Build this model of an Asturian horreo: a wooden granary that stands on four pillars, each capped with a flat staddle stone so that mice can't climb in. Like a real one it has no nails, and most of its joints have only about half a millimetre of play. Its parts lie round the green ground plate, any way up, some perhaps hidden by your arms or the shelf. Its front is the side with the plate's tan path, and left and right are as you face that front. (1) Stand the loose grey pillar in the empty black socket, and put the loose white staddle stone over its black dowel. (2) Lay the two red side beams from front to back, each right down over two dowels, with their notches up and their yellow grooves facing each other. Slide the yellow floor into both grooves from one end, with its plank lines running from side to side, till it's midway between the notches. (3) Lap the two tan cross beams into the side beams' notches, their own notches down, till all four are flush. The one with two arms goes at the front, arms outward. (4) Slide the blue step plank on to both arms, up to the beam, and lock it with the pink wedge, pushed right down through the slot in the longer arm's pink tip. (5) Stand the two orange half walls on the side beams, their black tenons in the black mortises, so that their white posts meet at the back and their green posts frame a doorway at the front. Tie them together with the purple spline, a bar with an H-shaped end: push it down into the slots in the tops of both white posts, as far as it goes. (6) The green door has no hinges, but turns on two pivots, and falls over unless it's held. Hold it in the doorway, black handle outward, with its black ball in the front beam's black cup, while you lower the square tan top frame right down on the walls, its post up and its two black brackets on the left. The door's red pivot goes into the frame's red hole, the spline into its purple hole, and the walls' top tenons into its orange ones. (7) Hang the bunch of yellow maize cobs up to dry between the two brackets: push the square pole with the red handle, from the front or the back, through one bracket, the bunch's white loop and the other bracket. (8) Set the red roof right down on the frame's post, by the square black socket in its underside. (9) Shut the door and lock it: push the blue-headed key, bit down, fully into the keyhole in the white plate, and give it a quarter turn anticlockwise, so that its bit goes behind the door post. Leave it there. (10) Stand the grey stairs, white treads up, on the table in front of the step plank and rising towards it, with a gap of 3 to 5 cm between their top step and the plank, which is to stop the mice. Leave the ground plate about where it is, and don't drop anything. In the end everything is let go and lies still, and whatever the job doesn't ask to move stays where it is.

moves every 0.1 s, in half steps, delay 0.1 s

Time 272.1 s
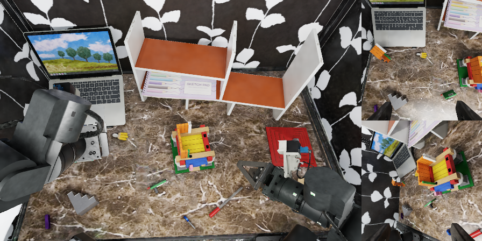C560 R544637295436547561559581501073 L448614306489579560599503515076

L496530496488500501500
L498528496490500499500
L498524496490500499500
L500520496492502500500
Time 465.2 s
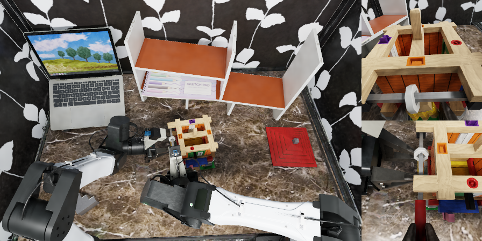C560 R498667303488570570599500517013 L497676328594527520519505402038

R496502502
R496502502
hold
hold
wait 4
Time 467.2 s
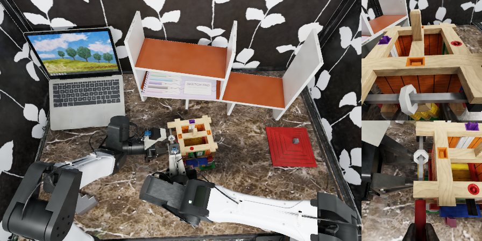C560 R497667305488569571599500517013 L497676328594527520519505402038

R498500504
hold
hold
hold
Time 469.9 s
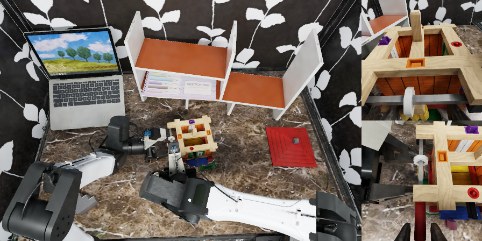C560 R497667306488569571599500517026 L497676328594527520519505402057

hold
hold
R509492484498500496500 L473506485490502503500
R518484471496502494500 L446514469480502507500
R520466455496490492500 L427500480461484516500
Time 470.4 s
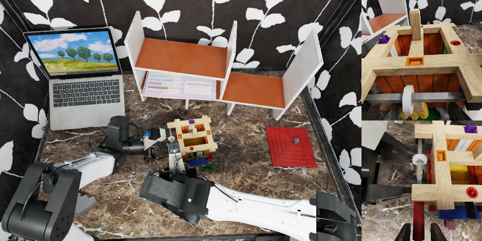C560 R499667305490570571599497516026 L494676327594529519519503402058

R517448439498478494500 L424486494447468525500
R551458451499456488516 L443456511444454533500
R588472469497440484516 L451444521444444539500
R623512491493438476510 L461452514452448537500
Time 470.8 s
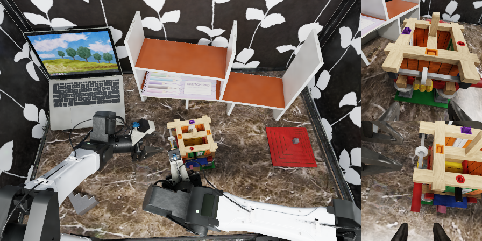C560 R506663298484571569594490532040 L485667330585543529537490408058

R624534509491442475500 L470468506458456536500
R615550520491450479500 L486486501469472526500
R607560524489454481500 L496490504481482519500
R602556532487466489500 L496498502487490513500
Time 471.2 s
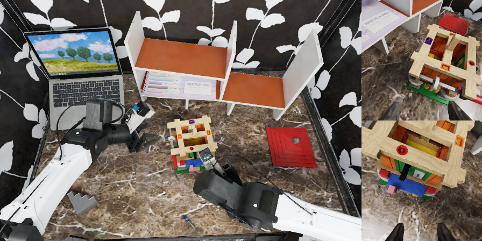C560 R532670303484577562585479548041 L483659332574556536552486416058

R598548539486474495500 L496502502491494510500
R598538547486486503500 L496504502494496506500
R597530553486494507500 L496504502496496504500
R599518555487502513500 L498504502496496504500
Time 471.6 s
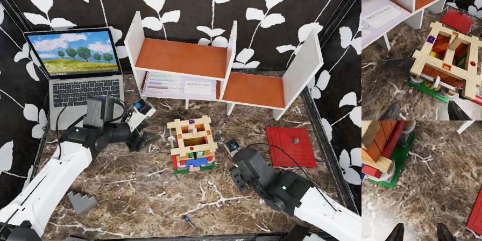C560 R555677313491583555586479546041 L482659332572559536554485417058

R599510555487508517500 L498504502
R601506552489514521500
R601500554491518524500
R603484554499520526500
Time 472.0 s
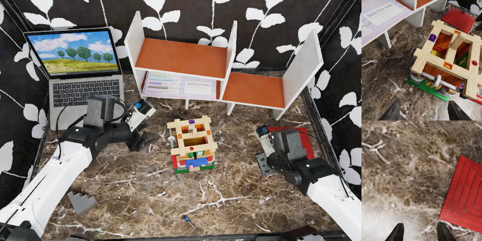C560 R578681322498588548594486530041 L482659332571560537555485418058

R607476552503524526500
R606476542505524524500
R600478533507522522500
R582486530509518521500
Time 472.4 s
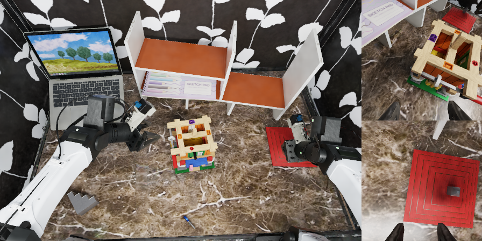C560 R601678329502588547600494507041 L482659332571560537555485418058

R570492534511514517500
R536506538511506513500
R514514545514500509500
R494518538512494507500
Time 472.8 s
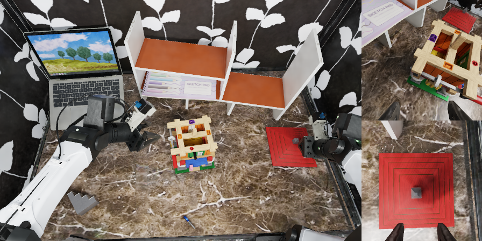C560 R613681331504589546600498496041 L482659332571560537555485418058

R486520529510492509500
R483514521508492508500
R479506515508494508500
R479502511508494508500
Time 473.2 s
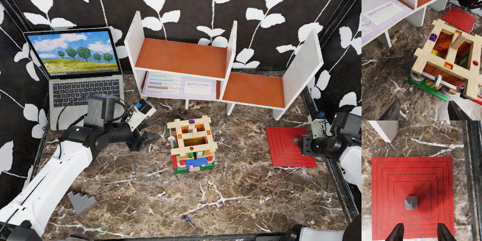C560 R613684333504589546600497496041 L482659332571561536555484418058

R479500511508494508500
R477500509508492508500
R477500509508492508500
R480502505506494508500
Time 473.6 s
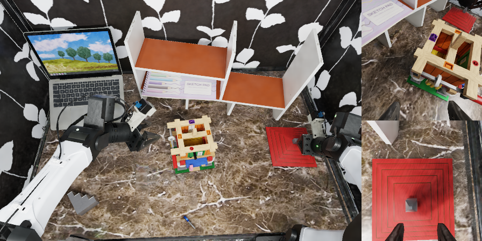C560 R613684334503588548600499497041 L482659332571561536555484418058

R484500503504496506500
R492498504
R496496502
hold
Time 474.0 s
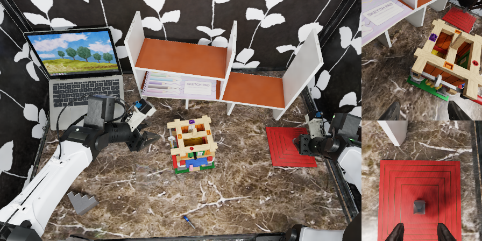C560 R611684335499587549600501499041 L482659332571561536555484418058

hold
hold
R502510506500500498491
R501520512502500498491
R501526516502500498494
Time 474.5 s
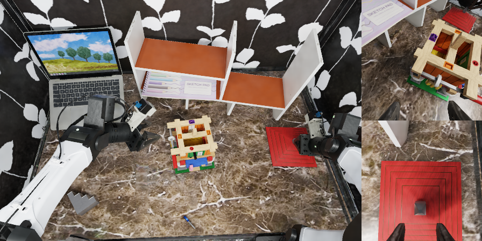C560 R610685335499587550600501500034 L482659332571561536555484418058

R503532516
R503528516
R505522514
R505520512
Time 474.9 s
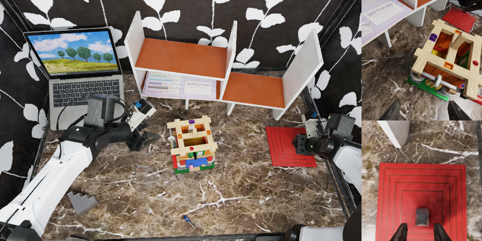C560 R610688337498586551600501501033 L482659332571561536555484418058

R505522510
R505524510
R506522508
R506518504
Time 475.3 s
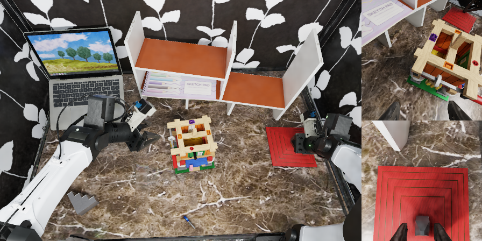C560 R610690339498586551600502501033 L482659332571561536555484418058

R506512502
R506510500
R506512498
R504512498
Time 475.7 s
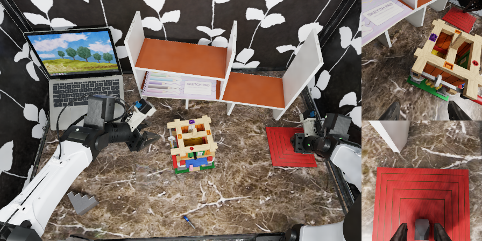C560 R610690340498586551600501501033 L482659332571561536555484418058

R504510498
R504506498
R504504498
hold
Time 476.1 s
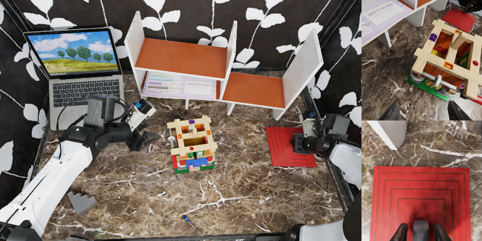C560 R610692339499586550600501500033 L482659332571561536555484418058

hold
R500500500500500500472
R500500500500502500472
R500500500500500500484
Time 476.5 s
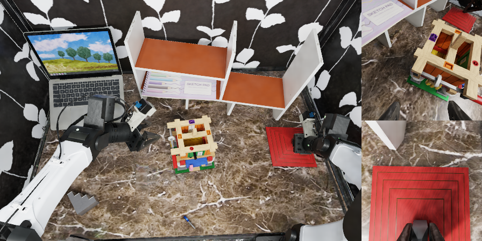C560 R611692339500587550600501500016 L482659332571561536555484418058

R500500500500500500491
R500500500500500500490
R500500500500500500490
hold
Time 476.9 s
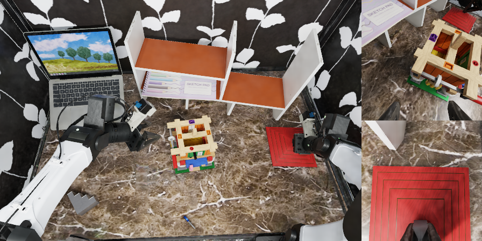C560 R611692339500587550600501500016 L482659332571561536555484418058

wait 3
R496492492496500502490
R495484484492500504490
R493468478488502505490
R491452473486504507490
R468440464481512517490
R448430459479518523490
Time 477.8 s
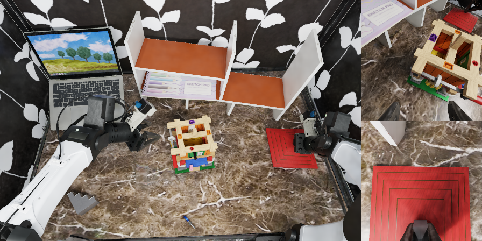C560 R610689336498590544600504497016 L482659332571560536555484418058

R428426462479518525490
R420426466481518525490
R424434468483516523490
R418426468483514523490
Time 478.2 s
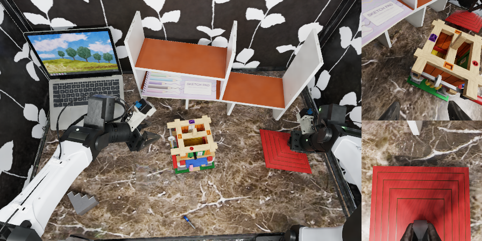C560 R598682332490594533599514490016 L482659332571560536555484418058

R407414471485512523490
R397396478493508522490
R393388482497504522490
R397386484503502520490
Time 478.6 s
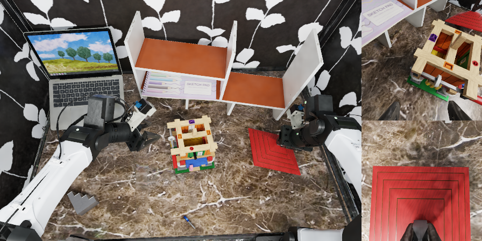C560 R583672331484595527597520487016 L482659332571560536555484418058

R400386489507498520490
R402388491511494519490
R404386495515492517490
R406388497515492511490
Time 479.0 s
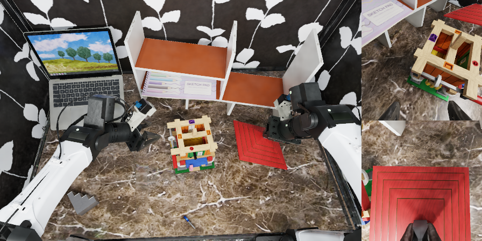C560 R567659331476593529596527492016 L482659332571560536555484418058

R408392497514492505490
R416406499512494497490
R426428502509498488490
R448454503505502486490
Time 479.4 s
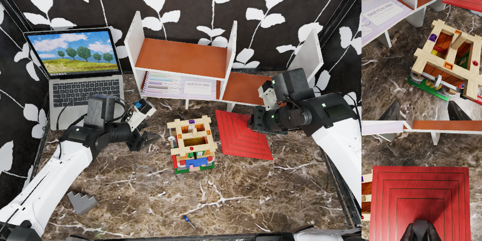C560 R550644332472590535596529502016 L482659332571560536555484418058

R450462503507502482490
R448460507511502481490
R445456509513500481490
R439458509515500481490
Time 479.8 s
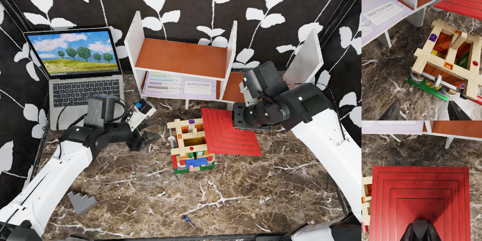C560 R538641332479591536598520507016 L482659332571560536555484418058

R442464507517500479490
R444468503517500479490
R440472501519500479490
R440472501521500481490
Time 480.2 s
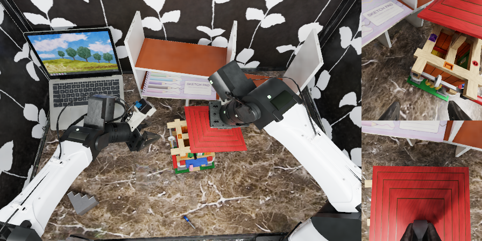C560 R525639332486590541599510512016 L482659332571560536555484418058

R462474502517502485490
R462476504519500489490
R466474504518500493490
R470474506518500495490
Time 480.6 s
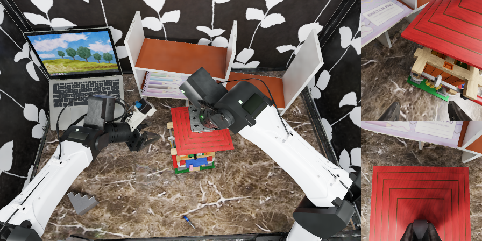C560 R515639332490588546599503516016 L482659332571560536555484418058

R472486506514500501490
R481498509512500503490
R489498513512502505490
R495504510510502503490
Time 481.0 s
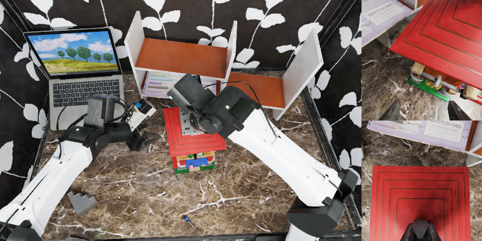C560 R511641331490588547598501518016 L482659332571560536555484418058

R498494508510502503490
R502490506510502505490
R504480506512502505490
R508480502510502505490
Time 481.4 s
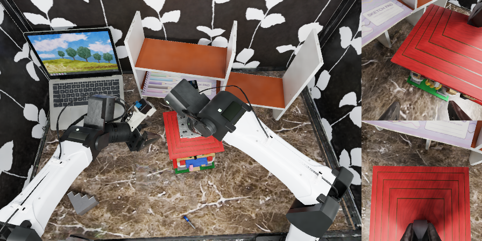C560 R510646331491588546598500518016 L482659332571560536555484418058

R510474501510502505490
R514480497508502502490
R516484495506502500490
R516484495
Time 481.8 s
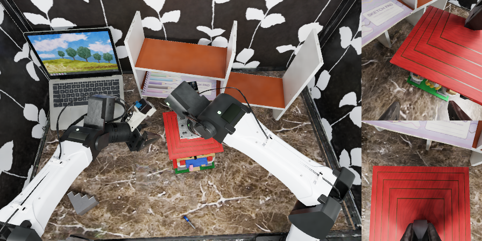C560 R510646331490587548598502518016 L482659332571560536555484418058

R516484497
R516484497
R516484495
R516484495
R516484497
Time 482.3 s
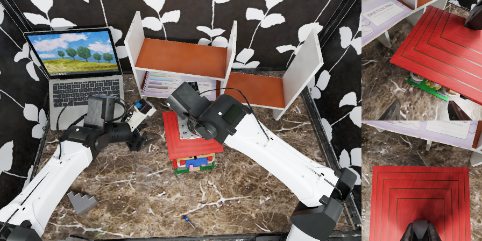C560 R510646331490587548598502518016 L482659332571560536555484418058

R514484497
R514484497
R512486497
R506486498
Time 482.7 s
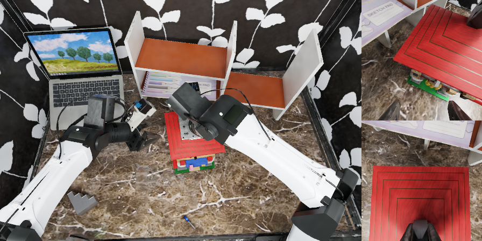C560 R512646331492587548598500517016 L482659332571560536555484418058

R500486502
R496490504
R494496504
R494496504
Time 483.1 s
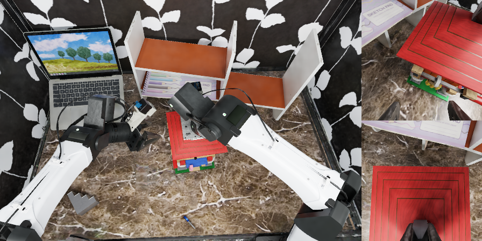C560 R513645330492587549599500517016 L482659332571560536555484418058

R494496504
R494496504
R494496504
R494496504
R494496504
R496496504
R496498502
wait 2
